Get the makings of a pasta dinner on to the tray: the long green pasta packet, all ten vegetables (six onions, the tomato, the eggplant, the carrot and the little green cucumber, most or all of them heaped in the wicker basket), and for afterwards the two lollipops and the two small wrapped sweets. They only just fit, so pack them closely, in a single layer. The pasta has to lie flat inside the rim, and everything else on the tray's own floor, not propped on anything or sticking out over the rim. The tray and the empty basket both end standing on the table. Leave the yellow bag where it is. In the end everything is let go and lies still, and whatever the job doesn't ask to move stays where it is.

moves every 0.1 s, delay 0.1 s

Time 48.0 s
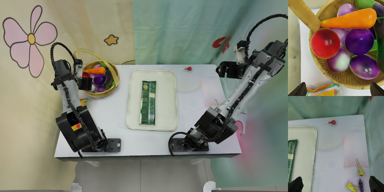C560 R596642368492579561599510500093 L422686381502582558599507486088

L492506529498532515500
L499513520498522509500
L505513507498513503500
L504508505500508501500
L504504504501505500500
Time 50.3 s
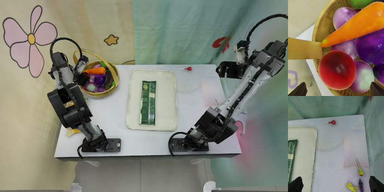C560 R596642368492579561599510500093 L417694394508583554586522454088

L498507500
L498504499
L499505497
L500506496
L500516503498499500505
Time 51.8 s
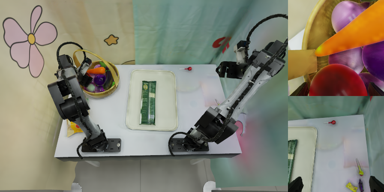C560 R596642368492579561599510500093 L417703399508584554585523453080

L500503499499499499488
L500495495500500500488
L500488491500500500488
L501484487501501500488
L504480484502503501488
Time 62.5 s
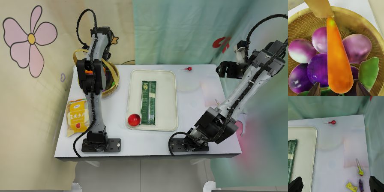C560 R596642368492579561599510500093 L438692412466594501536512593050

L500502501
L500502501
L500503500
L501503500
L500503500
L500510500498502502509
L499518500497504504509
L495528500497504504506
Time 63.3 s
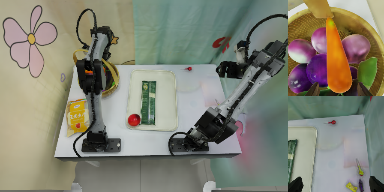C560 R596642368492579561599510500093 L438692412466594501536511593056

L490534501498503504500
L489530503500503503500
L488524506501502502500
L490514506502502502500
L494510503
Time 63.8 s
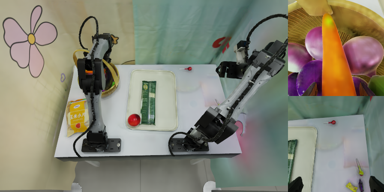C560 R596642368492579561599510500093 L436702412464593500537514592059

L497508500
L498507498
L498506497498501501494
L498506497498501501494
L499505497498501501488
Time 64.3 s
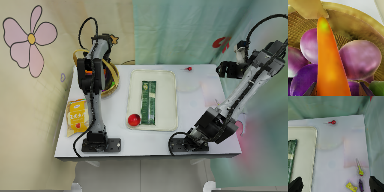C560 R596642368492579561599510500093 L435704413463593502537513592055

L499504497498501500488
L501495498499500500488
L503487501500500500488
L505482503501500501488
L507478506503499502488
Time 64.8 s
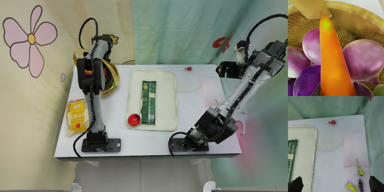C560 R596642368492579561599510500093 L435703412463593500538515591041

L507484505502499502488
L505490503501499502494
L504494501501499502494
L503496502501499502494
L503496503501499501504
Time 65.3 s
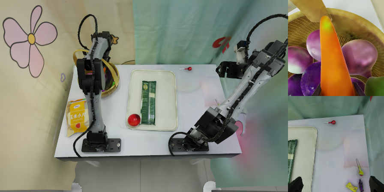C560 R596642368492579561599510500093 L435699413462593501537514592040

L503496503
L503497503
L502500502
L501502500
L500502500
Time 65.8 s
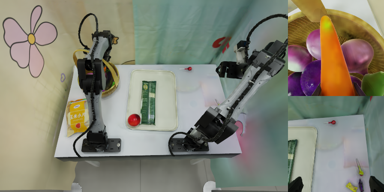C560 R596642368492579561599510500093 L436698413462592502537513592040

hold
hold
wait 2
L503492504502499502500
L507484508504498504500
L519473515509498508500
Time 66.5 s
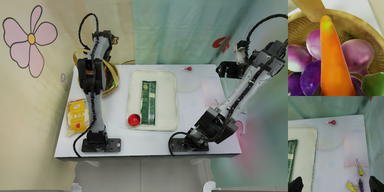C560 R596642368492579561599510500093 L436697414461592503536513593040

L529466518511498510500
L543471512511501510500
L550479505510504509500
L559492487506510506500
L566497477505515503500
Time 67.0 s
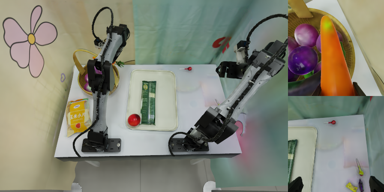C560 R596642368492579561599510500093 L454687420452586518540503592040

L569499465504519500500
L570493464506522496500
L567494461507524494500
L566500459506526494500
L566508456504527494500
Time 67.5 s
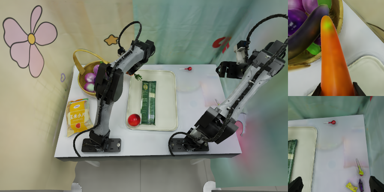C560 R596642368492579561599510500093 L482691403457585530565506576040

L568513455503528494500
L568515453502528494500
L566516451502528493500
L566516450502527493500
L565517450503527493500
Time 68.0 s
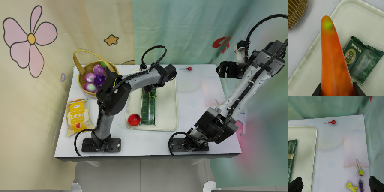C560 R596642368492579561599510500093 L509700381472586543589506546040

L559516456503523493500
L551517461502520493500
L535516476502513494500
L522519485501509496500
L509516495500504498500
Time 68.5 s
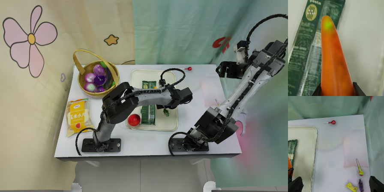C560 R596642368492579561599510500093 L530706362490585551598500519040

L504511498
L501506500
L500504499
L500504499
L499504499
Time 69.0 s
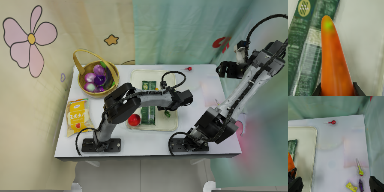C560 R596642368492579561599510500093 L532708362492585552598499518040

L499504499
L499502499
hold
hold
hold
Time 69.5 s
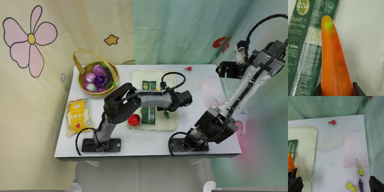C560 R596642368492579561599510500093 L532709362492585552599499517040

hold
hold
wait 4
L501502500494506499500
L501506500487511498500
L502516500486513498500
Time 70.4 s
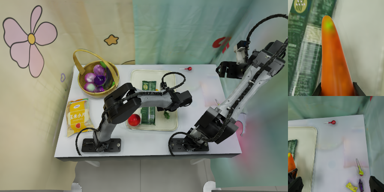C560 R596642368492579561599510500093 L532711361493587549599500514040

L502523502487511497500
L504525500492508497500
L506525499495506498500
L507519500498503498500
L505515502
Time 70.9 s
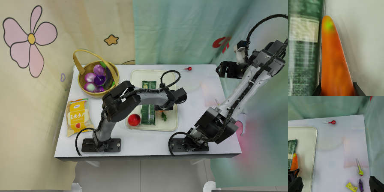C560 R596642368492579561599510500093 L531717360499592538600500504040

L503511502499501500514
L501508502499500501509
L500498502499500501505
L499488502
L497475506499500501500
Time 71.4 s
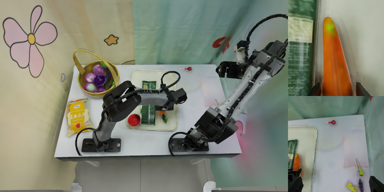C560 R596642368492579561599510500093 L532718360500593538600499502049

L495463510498501501500
L483457523497502502500
L471457533495504503500
L454465543491508507500
L444471548488512510500
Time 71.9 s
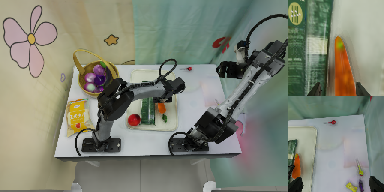C560 R596642368492579561599510500093 L526706369499594535600501502049

L439477549485517510500
L439480548483521510500
L438488545482525510500
L438496543480527510500
L435501538480525509500
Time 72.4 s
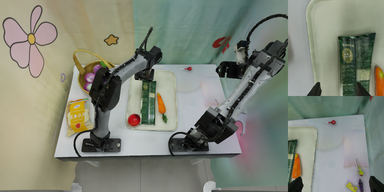C560 R596642368492579561599510500093 L501695393493597523599510488049

L434499537480523507500
L432497530483513503500
L431496524486504501500
L435497508489488500500
L443497497492476500500
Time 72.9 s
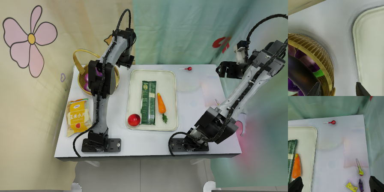C560 R596642368492579561599510500093 L472692410489599508596513476049

L457500488495469500500
L467503487498465500500
L480507490499472500500
L487508492500479500500
L493502498503487500500
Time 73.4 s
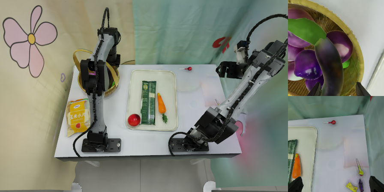C560 R596642368492579561599510500093 L456694407487599497599513506049

L496497501504492500500
L497493504504495500500
L497493504504496500500
L497493503503496500500
L497493503503497500500
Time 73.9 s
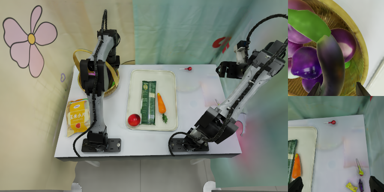C560 R596642368492579561599510500093 L456696407487599497598514513049

L497494503503497500500
L498495503502498500500
L499496502
L500498502
hold
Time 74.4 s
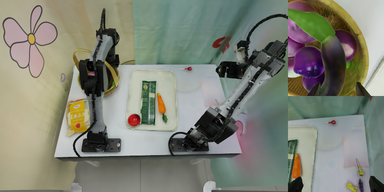C560 R596642368492579561599510500093 L455694407487599499598513516049

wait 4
L500502499
L500502499
L500502499
hold
hold
L498510499499500500507
L496517499498500501506
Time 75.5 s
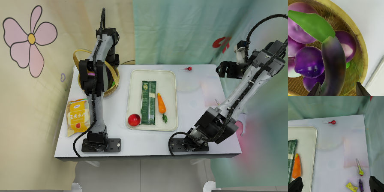C560 R596642368492579561599510500093 L455694408487599499598513516050

L494529498
L493537499
L493536500
L495529504
L497519506
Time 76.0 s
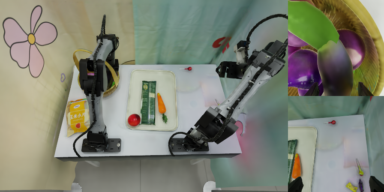C560 R596642368492579561599510500093 L453703406486599495597515517055

L499512505
L499508504
L499508501
L499508499499501500494
L499508498499501500494
